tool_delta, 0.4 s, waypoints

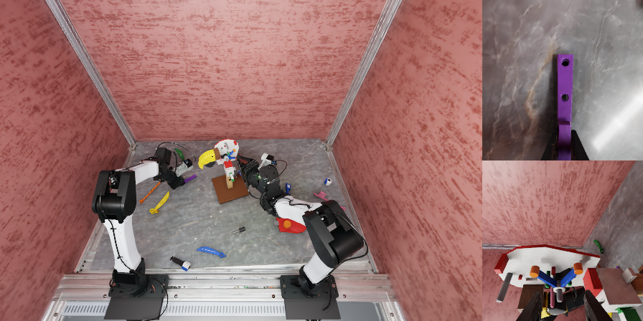R -3 655 535, -59 6 81, 12 99 1, 36. L -294 869 572, 28 92 28, 67 2 -74, 9. Camera 889, 0 77 64, 100 0 0

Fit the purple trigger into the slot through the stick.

R470528462477468511497 L508553427538516516491
